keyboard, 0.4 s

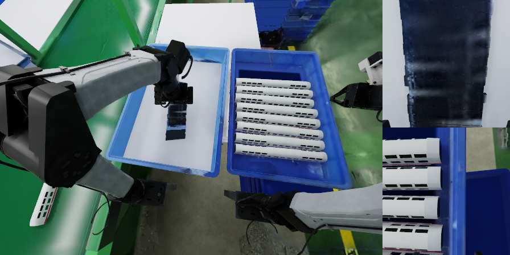R 471 420 257, -1 88 48, 99 8 -12, 44. L -88 479 307, -1 98 20, 100 1 -1, 93. Camera 536, -5 93 37, 100 6 0

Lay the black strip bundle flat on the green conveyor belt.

L> a1 f15 s1
